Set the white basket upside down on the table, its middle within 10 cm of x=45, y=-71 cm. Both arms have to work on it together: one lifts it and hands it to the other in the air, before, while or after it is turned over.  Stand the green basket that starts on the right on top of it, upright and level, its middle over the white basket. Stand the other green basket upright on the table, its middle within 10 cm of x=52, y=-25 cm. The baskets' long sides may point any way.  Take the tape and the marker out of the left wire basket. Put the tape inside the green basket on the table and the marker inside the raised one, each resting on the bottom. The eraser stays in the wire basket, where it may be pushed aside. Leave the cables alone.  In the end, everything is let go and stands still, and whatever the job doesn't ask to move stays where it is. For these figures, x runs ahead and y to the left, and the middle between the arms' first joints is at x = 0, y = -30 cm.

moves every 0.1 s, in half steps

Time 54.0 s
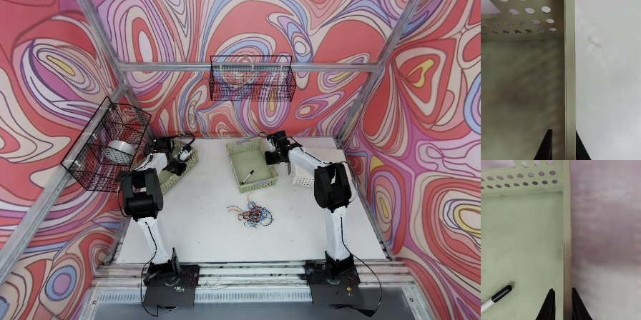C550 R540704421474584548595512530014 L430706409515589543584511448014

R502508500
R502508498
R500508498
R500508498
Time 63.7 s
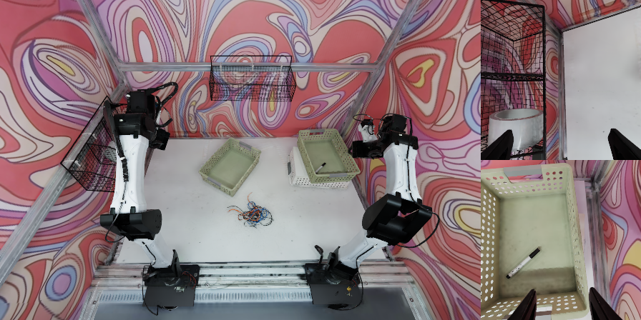C550 R624656395499581558600500501049 L413628386459574553588547503087

L375474491501512508500
L416488507499516504500
L444494519501518504500
L477494520502516502500
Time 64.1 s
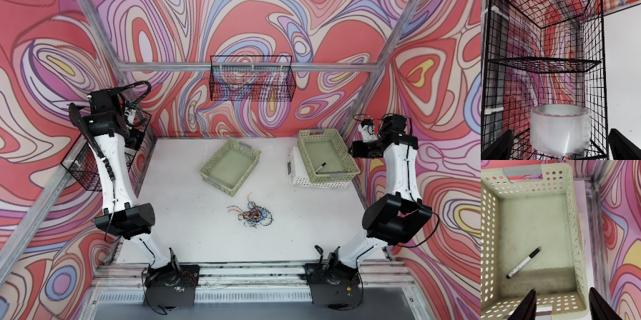C550 R624656395499581558600501501049 L396627385458574552588548502087

L498492512502514502500
L506484511507512503500
L505486507505508503500
L503490506505506503500
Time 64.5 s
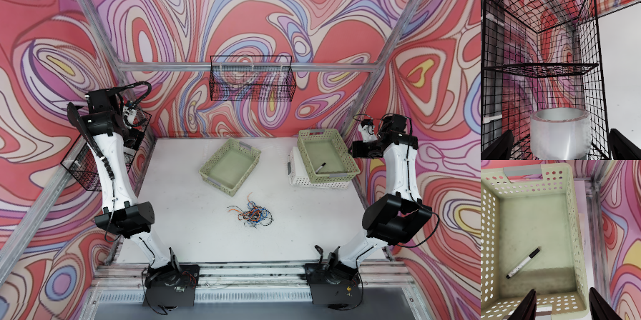C550 R624656395499581558600501501049 L396627386460575553588548498087

L503490504505504503500
L501490504504502501500
L501490504
L500490502
